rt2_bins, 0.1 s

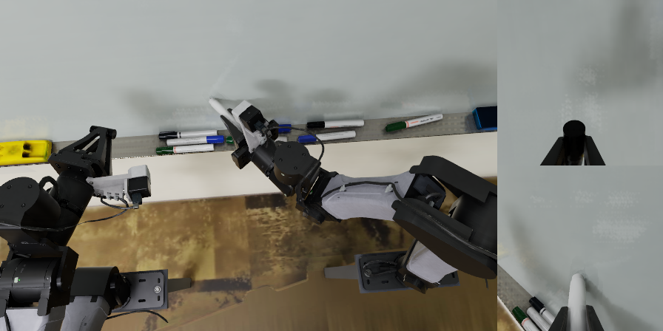R 314 44 173, 79 61 -7, 61 -79 1, 16. L 259 261 244, 92 -29 -27, -25 8 -96, 17. Camera 16 21 811, 29 -1 -96, -7 -100 -1

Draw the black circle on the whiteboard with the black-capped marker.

0 127 119 129 130 125 128 255 128 128 128 128 128 128 255
